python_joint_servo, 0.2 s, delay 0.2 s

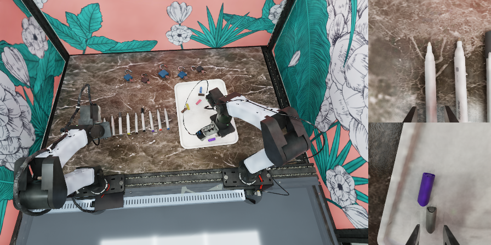R joints 26 82 45 -52 1 -88, 198 -212 32, 1 0 -100, 92 39 1, 26. L joints -5 64 23 -21 -5 -10, 244 312 26, 46 8 -88, 17 -99 -1, 29. Camera -193 -45 888, 47 -1 -88, -6 -100 -2
right.servo_j([0.459, 1.439, 0.784, -0.907, 0.011, -1.535])
right.gripper.move(0.026)
left.servo_j([-0.095, 1.119, 0.406, -0.365, -0.090, -0.175])
left.gripper.move(0.029)

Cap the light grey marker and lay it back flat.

right.servo_j([0.457, 1.489, 0.767, -0.858, 0.012, -1.534])
left.servo_j([-0.090, 1.180, 0.387, -0.245, -0.086, -0.167])
left.gripper.move(0.030)
